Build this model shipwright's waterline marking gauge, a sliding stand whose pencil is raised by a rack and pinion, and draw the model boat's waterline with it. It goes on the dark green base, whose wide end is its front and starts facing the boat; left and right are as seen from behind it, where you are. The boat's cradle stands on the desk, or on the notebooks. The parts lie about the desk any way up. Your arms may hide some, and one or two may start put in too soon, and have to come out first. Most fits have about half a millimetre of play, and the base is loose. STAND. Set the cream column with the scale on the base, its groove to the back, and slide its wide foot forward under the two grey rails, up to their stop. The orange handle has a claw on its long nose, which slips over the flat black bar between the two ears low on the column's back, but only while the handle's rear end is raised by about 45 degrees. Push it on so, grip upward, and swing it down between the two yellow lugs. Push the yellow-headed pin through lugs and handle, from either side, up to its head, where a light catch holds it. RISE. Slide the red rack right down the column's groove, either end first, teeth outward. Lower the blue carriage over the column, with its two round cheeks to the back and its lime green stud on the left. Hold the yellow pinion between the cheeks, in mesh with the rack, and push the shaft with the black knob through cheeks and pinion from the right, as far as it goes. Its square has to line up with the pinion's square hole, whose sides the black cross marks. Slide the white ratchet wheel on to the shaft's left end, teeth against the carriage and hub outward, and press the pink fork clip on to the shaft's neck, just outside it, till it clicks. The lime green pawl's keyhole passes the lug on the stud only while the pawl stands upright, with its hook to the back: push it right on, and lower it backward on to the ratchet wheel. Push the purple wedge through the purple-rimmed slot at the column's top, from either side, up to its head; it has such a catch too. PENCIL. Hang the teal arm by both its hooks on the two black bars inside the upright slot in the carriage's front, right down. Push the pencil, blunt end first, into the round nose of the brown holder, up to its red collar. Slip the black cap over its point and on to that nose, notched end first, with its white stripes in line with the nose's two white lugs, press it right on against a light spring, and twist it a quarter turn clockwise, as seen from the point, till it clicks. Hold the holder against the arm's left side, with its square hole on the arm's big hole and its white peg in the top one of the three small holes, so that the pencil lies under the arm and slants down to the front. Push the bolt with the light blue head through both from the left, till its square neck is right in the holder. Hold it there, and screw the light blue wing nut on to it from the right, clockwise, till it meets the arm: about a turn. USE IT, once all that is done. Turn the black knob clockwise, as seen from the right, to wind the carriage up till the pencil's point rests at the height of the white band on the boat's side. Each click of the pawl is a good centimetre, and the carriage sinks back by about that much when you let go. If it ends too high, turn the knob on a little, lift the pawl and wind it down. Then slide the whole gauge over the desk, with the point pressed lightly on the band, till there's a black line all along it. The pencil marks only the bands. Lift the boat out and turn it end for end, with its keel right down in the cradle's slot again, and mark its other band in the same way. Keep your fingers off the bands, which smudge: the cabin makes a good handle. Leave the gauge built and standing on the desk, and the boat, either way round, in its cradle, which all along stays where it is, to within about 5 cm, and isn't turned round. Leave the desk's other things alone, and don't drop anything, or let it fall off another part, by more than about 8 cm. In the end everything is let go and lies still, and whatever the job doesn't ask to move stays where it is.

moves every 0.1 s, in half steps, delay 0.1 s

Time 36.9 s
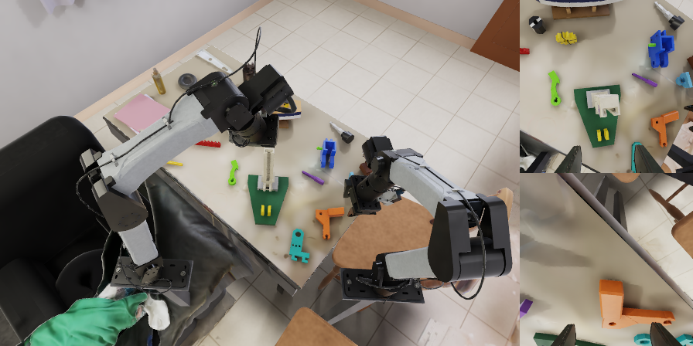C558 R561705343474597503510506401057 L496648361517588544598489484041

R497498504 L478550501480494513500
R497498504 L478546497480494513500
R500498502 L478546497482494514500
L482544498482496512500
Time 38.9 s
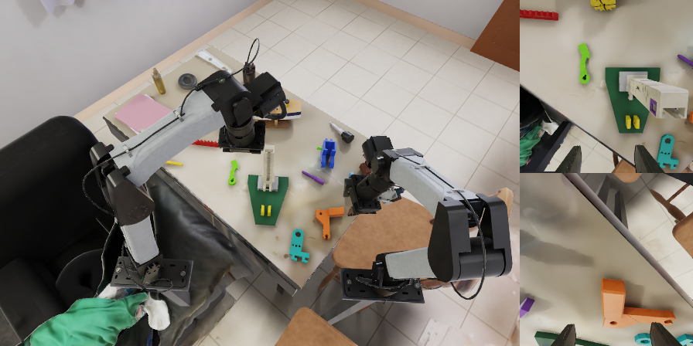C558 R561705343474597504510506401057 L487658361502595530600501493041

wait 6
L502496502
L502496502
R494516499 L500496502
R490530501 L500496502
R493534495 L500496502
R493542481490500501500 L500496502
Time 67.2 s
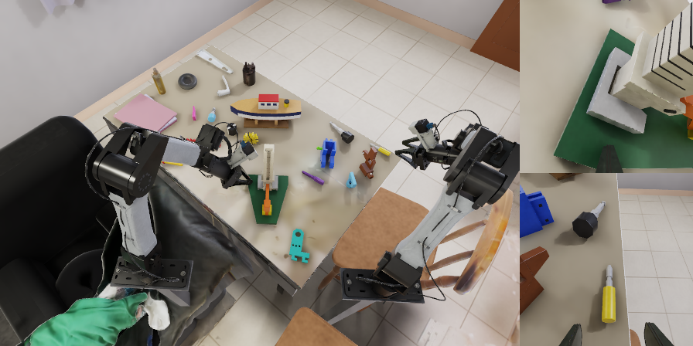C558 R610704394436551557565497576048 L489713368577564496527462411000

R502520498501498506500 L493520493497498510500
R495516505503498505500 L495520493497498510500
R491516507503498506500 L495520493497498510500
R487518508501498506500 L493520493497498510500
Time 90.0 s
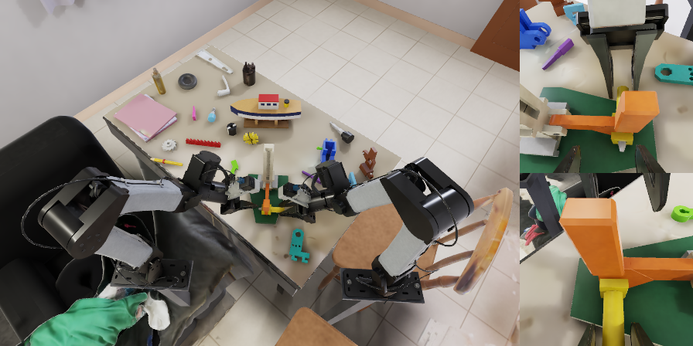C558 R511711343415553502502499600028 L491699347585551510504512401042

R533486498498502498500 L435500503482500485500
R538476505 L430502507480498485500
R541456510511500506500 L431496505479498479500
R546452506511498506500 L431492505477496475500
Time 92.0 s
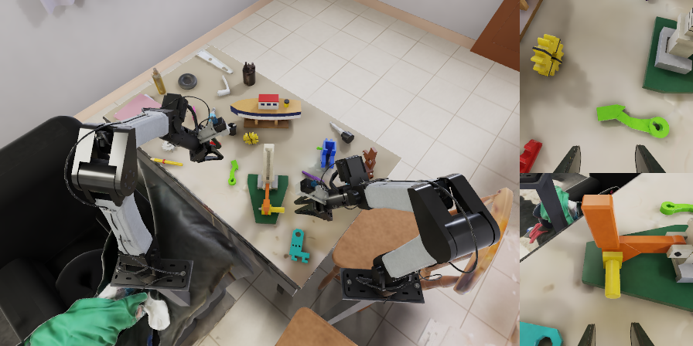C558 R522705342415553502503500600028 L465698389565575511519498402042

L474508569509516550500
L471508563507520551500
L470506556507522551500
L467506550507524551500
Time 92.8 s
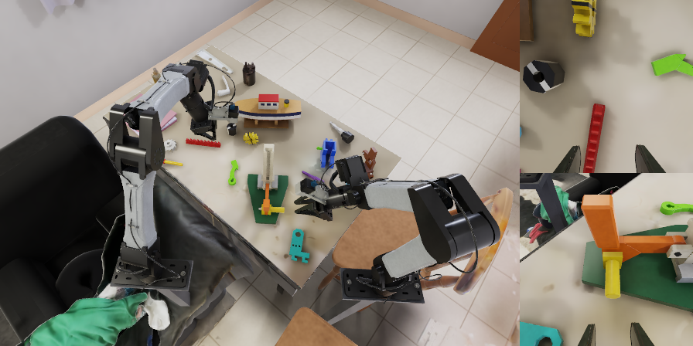C558 R522705342415553502503500600028 L458696406521598503499503400042

L464510523502526545500
L472520514502520533500
L481524507499514520500
L486524502498508512500
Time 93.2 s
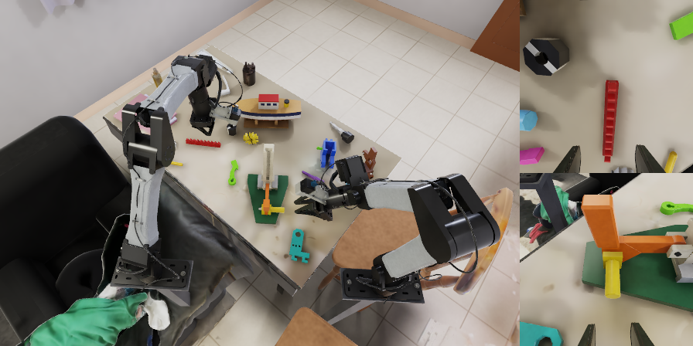C558 R522705342415553502503500600028 L454698409505600503488503401042

L490524501497506508500
L494526499497506506500
L496532497495506505500
L495530493495504505500
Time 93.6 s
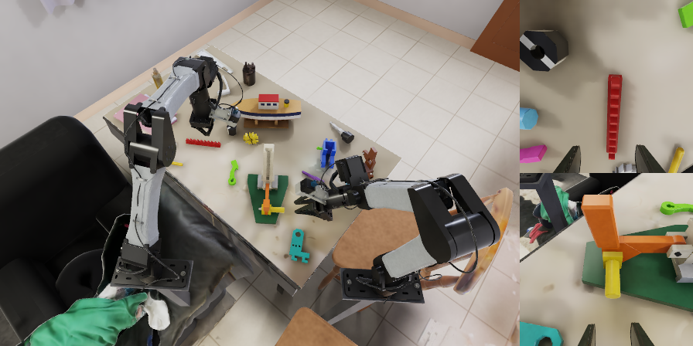C558 R522705342415553502503500600028 L453699410502600504487505401042

L495528489493504505500
L496524485491504505500
L498524484492504503500
L498524486492504503500
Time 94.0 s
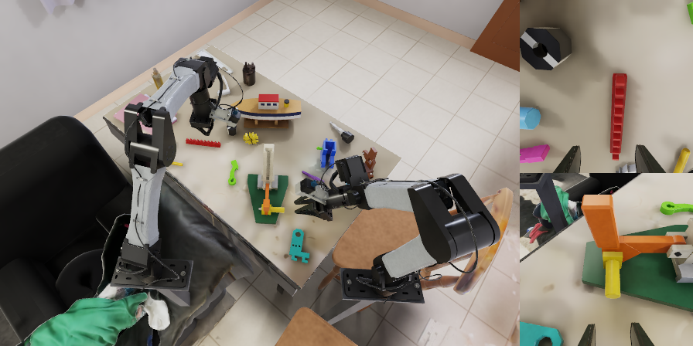C558 R522705342415553502503500600028 L453699411502600505487505401042

L498524484492504503500
L500518488494502503500
L499512492
L499506496
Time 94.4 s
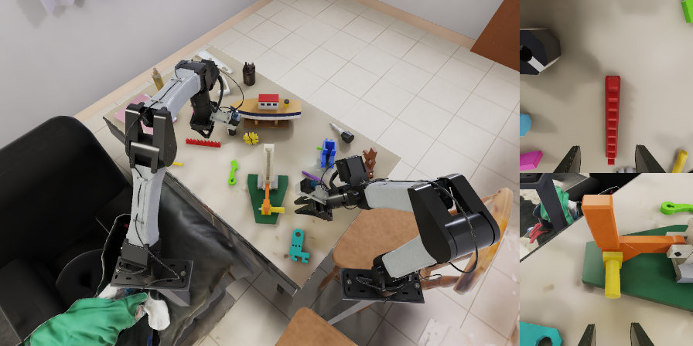C558 R522705342415553502503500600028 L453702409500600502485502401042

L498504498
hold
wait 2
L500518498
L500532498
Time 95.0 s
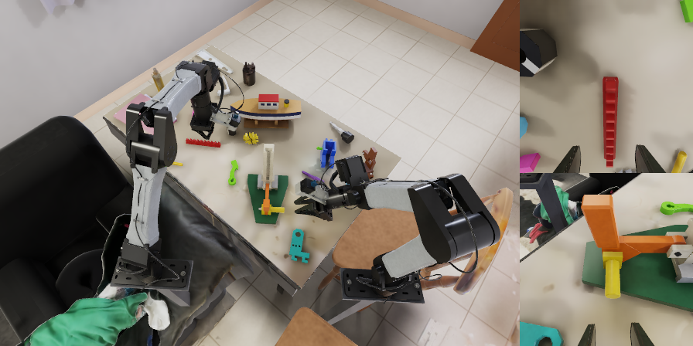C558 R522705342415553502503500600028 L453703409500600502485502401042

L500528498
L502522500
L501520504
L502522502
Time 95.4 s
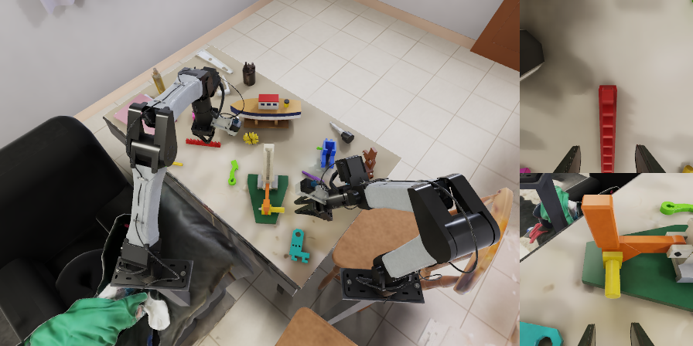C558 R522705342415553502503500600028 L452708409500600501485501401042

L502516500
L502514500
L502514502
L502516502
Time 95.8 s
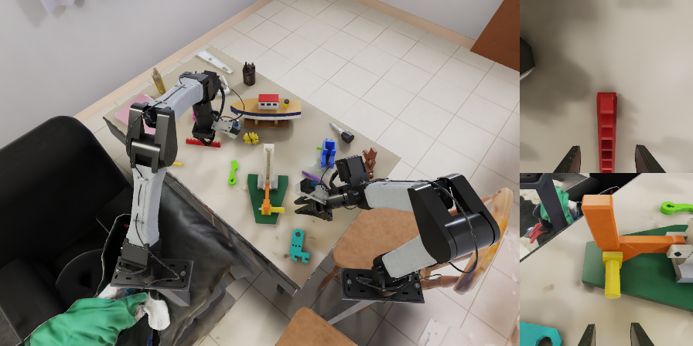C558 R522705342415553502503500600028 L452711408500600501485501401042

L502516502
L502514502
L502508502
L502502502
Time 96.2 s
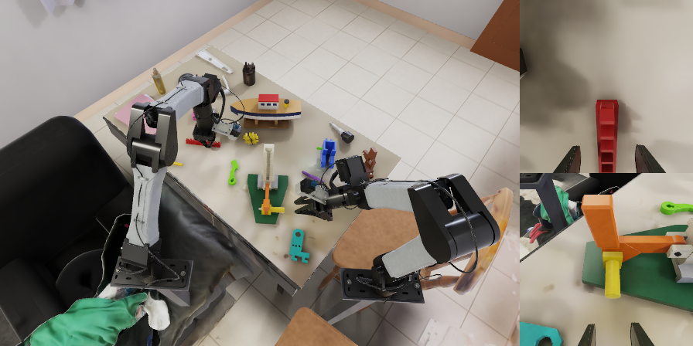C558 R522705342415553502503500600028 L452714408500600501485501401042

L502500502
L501498504
L501498504
L503498505
L501498504
L502498502
L502498502
hold
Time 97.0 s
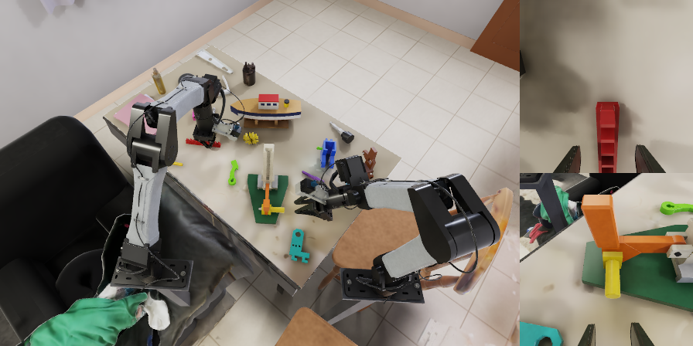C558 R522705342415553502503500600028 L452714408500600501485501401042

L502498502498500500460
L502498502498500500460
L501496504500500498482
L501494504502500498492
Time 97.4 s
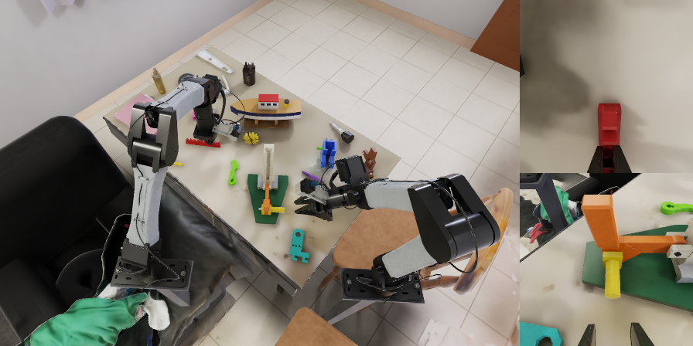C558 R522705342415553502503500600028 L453714409500600501485501401008

L502496502500500498492
L502496500500500498492
L502496502
L502496502
L502496502
L502496502
L502496502
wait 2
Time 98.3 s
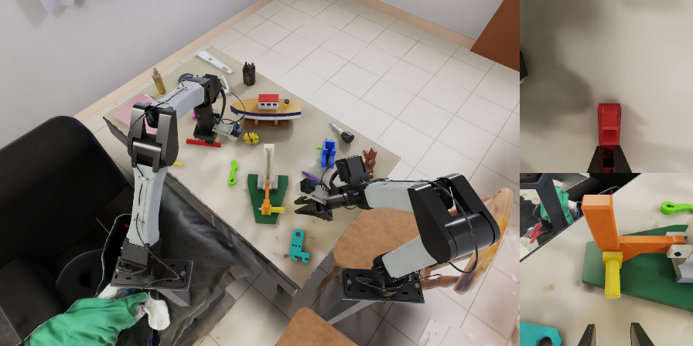C558 R522705342415553502503500600028 L453714409500600501485501401009

hold
hold
R498500512488508498472 L502470500
R495498522474518498472 L504442501
R494498529464524497492 L523424509512496498492
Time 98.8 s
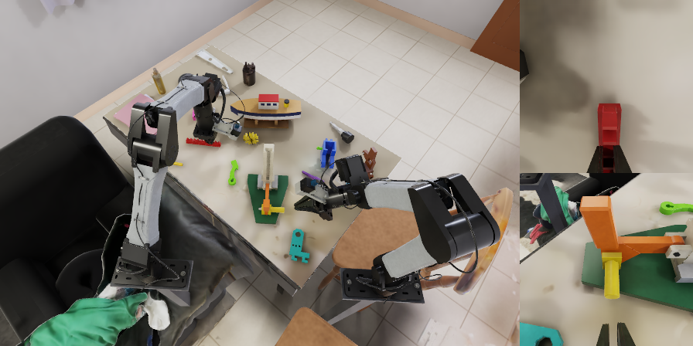C558 R521704344415553503505503600000 L453710408500600499485499401009

R496506526458526496500 L538422515523494495492
R499510520464522495500 L540432505521494497492
R500512518466522495500 L550416507529490494492
R499512520466522495500 L555404512536488491492
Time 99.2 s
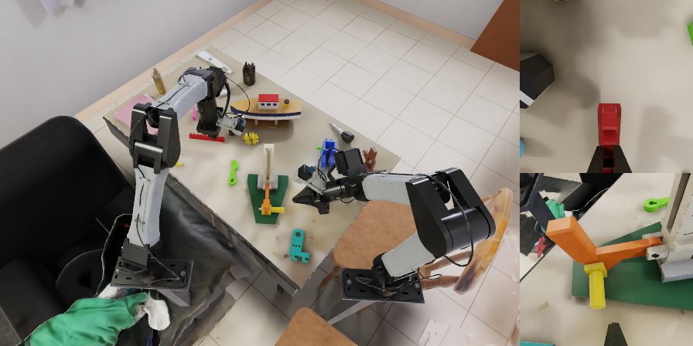C558 R520703347415553503515519597000 L459705409502600506485506401009

R499512522467522493500 L555402508536486491492
R499510522467522493500 L553410493531484492492
R499510522469522494500 L550422489527482492492
R499512522466522495500 L548426486528480490492
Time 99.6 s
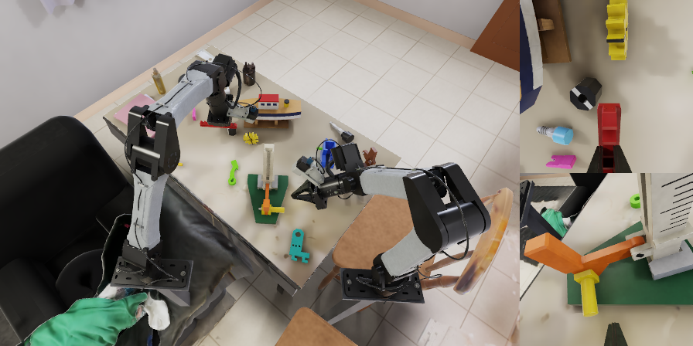C558 R519702351416555503524532591000 L471691412509597524489525404009

R499514522466524495500 L547422484528480488492
R499514522466524495500 L545416482528480486492
R499512522467524493500 L545412480527482483492
R500514516475518494500 L525436483520484489492
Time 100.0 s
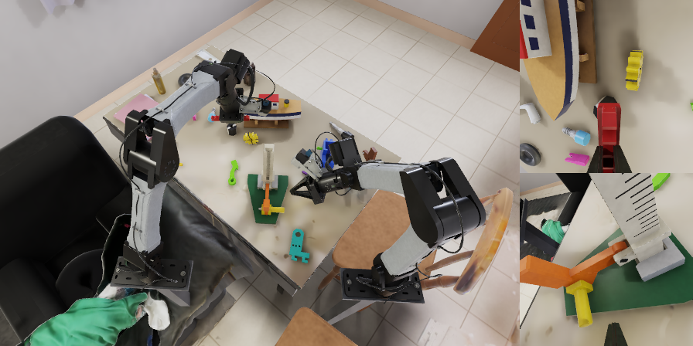C558 R519702354417556503534545583000 L481681411515591538497539408009

R500514516475518494500 L521438481518484486492
R500516516473518494500 L525436477518484484492
R499514522471520494500 L536424473523484481492
R500514516478516495500 L524434475518486484492
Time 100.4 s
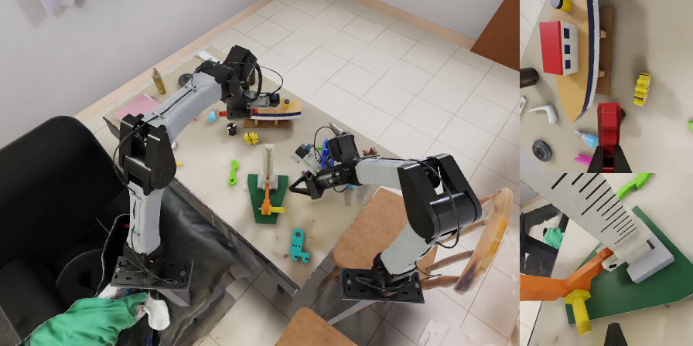C558 R518702357418557503540554574000 L488673409521586547504547412009

R500514516477518495500 L522432473517486482492
R500514516473518494500 L522430471517484480492
R499514522471522494500 L529424468519484476492
R499516524470522496500 L534416458520484472492
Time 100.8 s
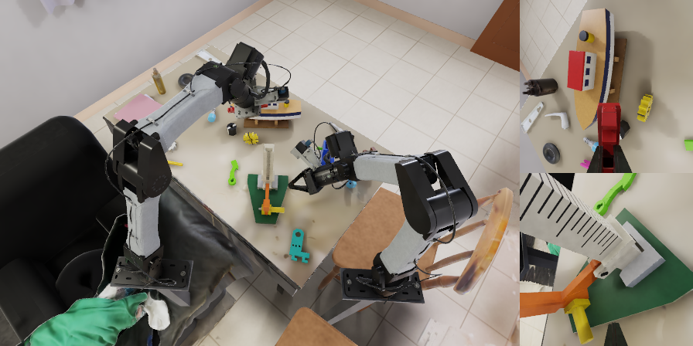C558 R517702360419558503546562564000 L495664405528579554511553416009

R499516522468524496500 L528412457520484470492
R499518522467524493500 L522416457518484470492
R499516522467524493500 L520418456514484470492
R499516524469524494500 L518420454512486469492
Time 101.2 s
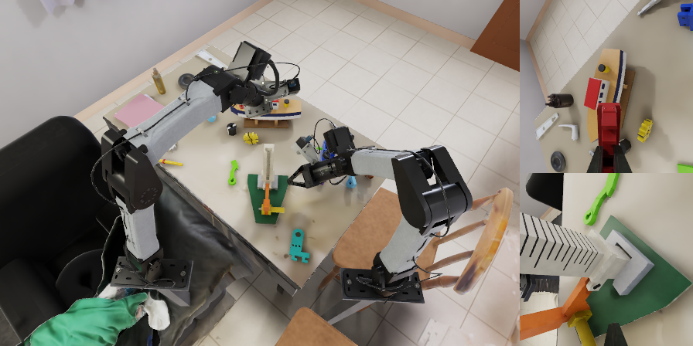C558 R517702363419559503553569549000 L503651399538569562522559422009

R499518522469524494500 L516422456512486469492
R501518522467526493500 L515422452513486467492
R499520524465526493500 L513422449513484465492
R499518520469524494500 L506434456510484469492
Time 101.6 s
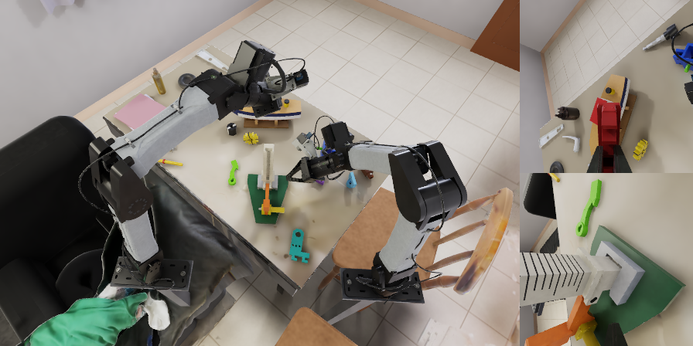C558 R516702366420560503558575532000 L509640393547557567533559427009

R501520524467526493500 L503446464512478469492
R500520526463530493500 L502456472515472468492
R498526528465530493500 L499472476517464468492
R500534526467528493500 L493482481517458468492
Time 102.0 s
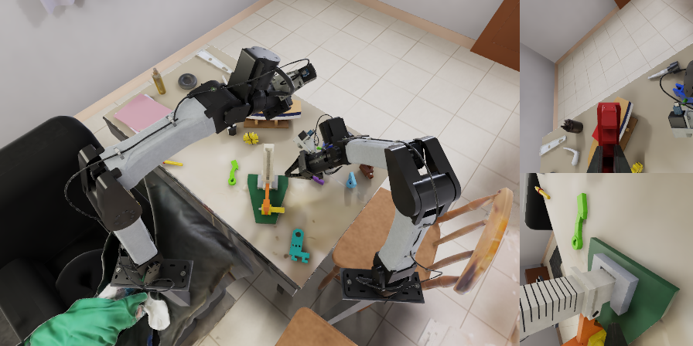C558 R515702370421562503561578513000 L515632388551542575547559435009

R501546518473522494500 L480488481515454468492
R502554512480516495500 L472488482513452465492
R503552508489510494500 L465486477513452463492
R506550501493506495500 L459484472513454461492
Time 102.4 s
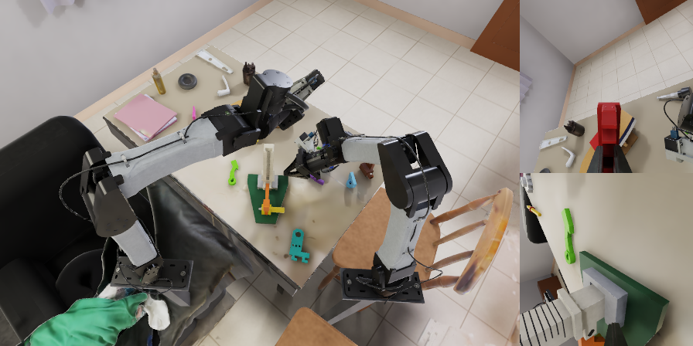C558 R515707373422562503562578501000 L518631384544527586566554449009

R506548497493504495500 L452488467512454459492
R507548493493504495500 L448490465512456459492
R512550488491504493500 L443494460510456457492
R515550482489504490500 L439498457508456457492
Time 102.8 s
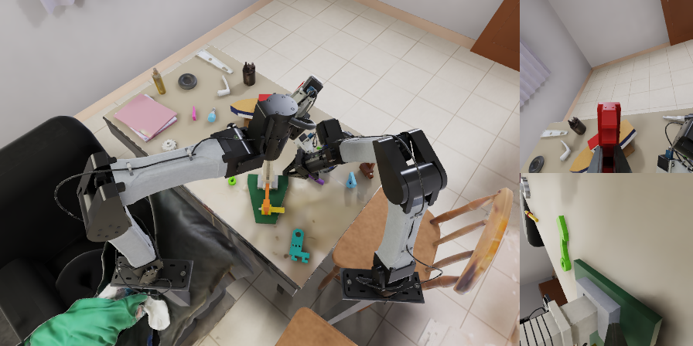C558 R514709374421562505562579501000 L517630378533513593583542464009

R517552478488504486500 L434502454506458456492
R519554478486504486500 L430506454504458454492
R517550478488504486500 L426510453502460454492
R515544480489504488500 L424514451502462454492
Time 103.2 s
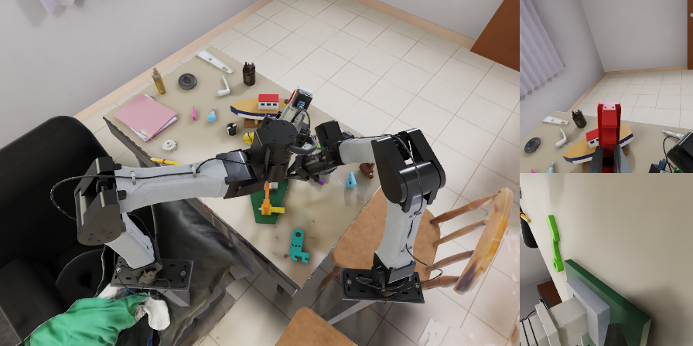C558 R515712373423564504564577498000 L513631371521503598595524479009

R513538482491504491500 L434510465501470466492
R512536484491502493500 L439516471500472472492
R510534483491502493500 L445518474502476474492
R510532485493502493500 L449522473501478476492
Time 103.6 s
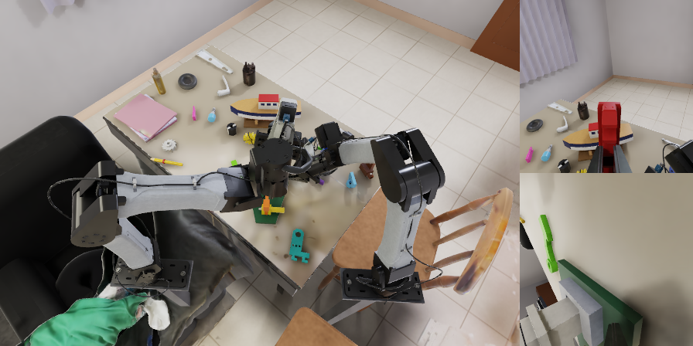C558 R516713373424565504565576497000 L508633366510499599599509490009

R508528487493502493500 L456518480500484484492
R508526487495502495500 L461516487499488490492
R508524489495502495500 L467518489499490492492
R506522487493500495500 L471518490499492492492
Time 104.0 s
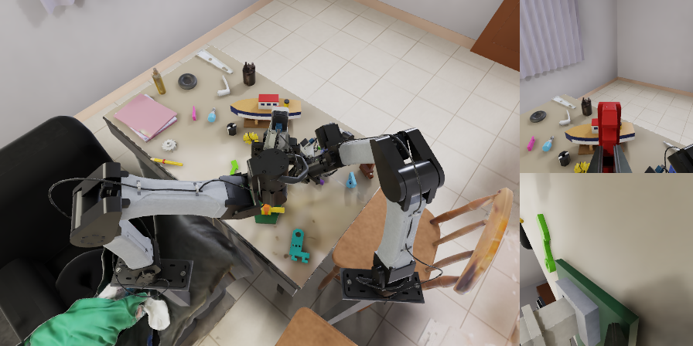C558 R516713373423564504564577497000 L506636365506498600600505494009

R506522489493500493500 L473518490499492492492
R505520491495500493500 L473522490499492492492
R505520491495500493500 L475524489499494492492
R505520491495502493500 L477522491499494494492
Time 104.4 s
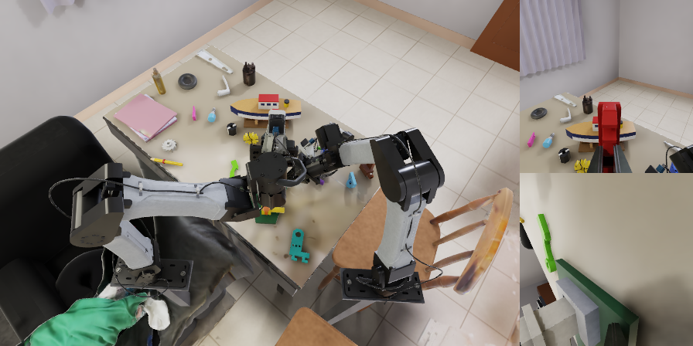C558 R516713373423564504564577497000 L505638364504498600600502496009

R505520491495502493500 L479516491499494496492
R507520491495502493500 L481512493499494496492
R507520491495502493500 L481512493499494496492
R507520491495502493500 L481510493
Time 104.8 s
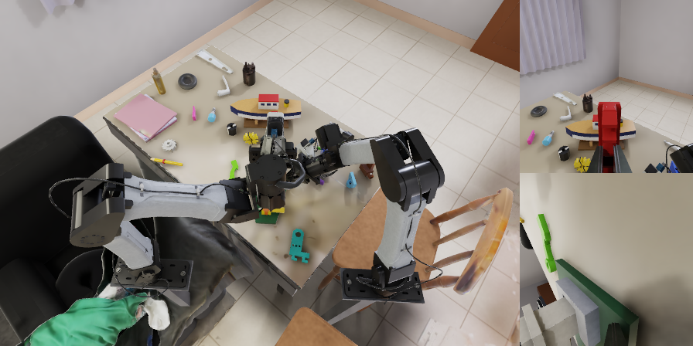C558 R516713373423564504564577497000 L504639364504498600600501496009

R507522491495502493500 L481510493
R507522491495502493500 L483506494
R508522489493502493500 L486500496
R508522489493500493500 L490496497
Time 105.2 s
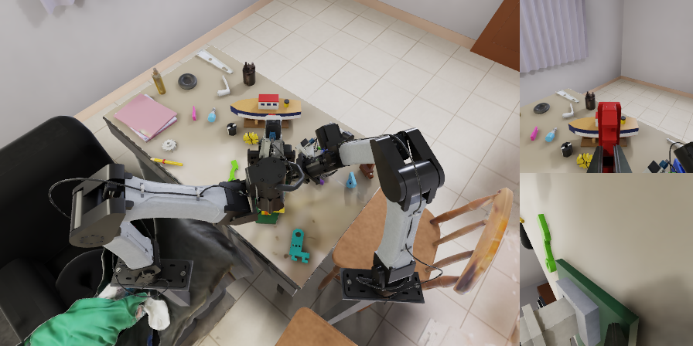C558 R516713373423564504564577497000 L503641363502499600600501498009

R507522491495500493500 L494496497
R505520491495500493500 L498498498
R505520491495500493500
R505520491495500493500
